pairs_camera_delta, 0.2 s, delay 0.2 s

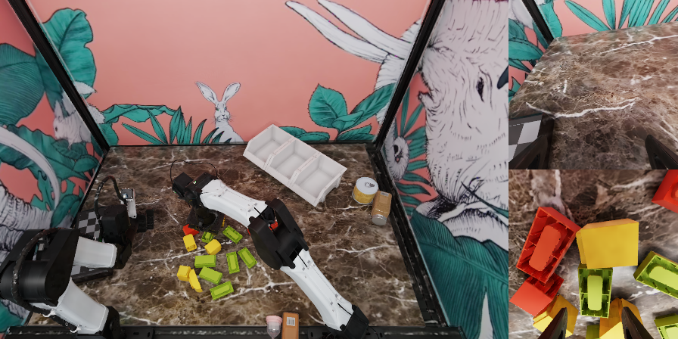R -150 197 936, -6 61 79, 96 25 -12, 50. L -403 135 968, -19 -38 91, 98 1 21, 91. Camera 882, -3 -65 -76

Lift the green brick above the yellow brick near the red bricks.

R: position x=-3 y=+5 z=+9 rotation rx=+0.3 ry=-0.2 rz=+0.2 grip=-1
